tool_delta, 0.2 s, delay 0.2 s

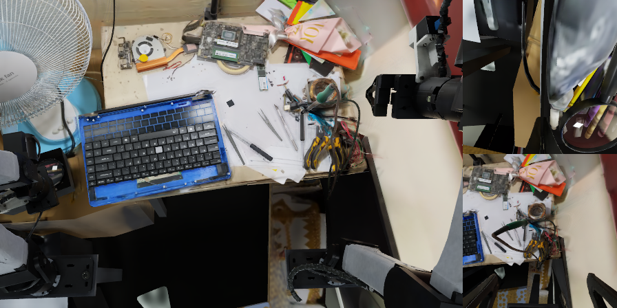R 329 553 290, -4 87 49, 100 2 5, 93. L -382 977 187, -10 99 1, -40 -5 92, 2. Camera 875, 8 95 30, 100 -9 0

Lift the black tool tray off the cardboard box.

L504502499498503498498
